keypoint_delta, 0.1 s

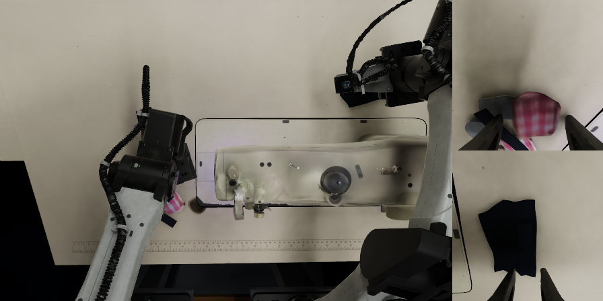R 311 687 104, 1 99 13, -18 -12 98, 27. L -107 724 -74, -4 100 -3, 96 5 29, 65. Camera 741, 2 100 -6, 100 -2 0

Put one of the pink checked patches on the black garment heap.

R501479502497499510498498501 L499502501498499501506501503
